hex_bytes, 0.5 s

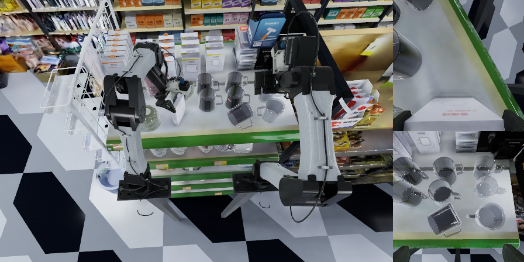R 239 531 461, -4 77 64, 100 1 6, 92. L -85 697 503, 53 81 -26, -39 -4 -92, 91. Camera 827, -1 88 47, 100 1 0

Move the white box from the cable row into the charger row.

8008008008008008000009D67BB4EC9FA816550000
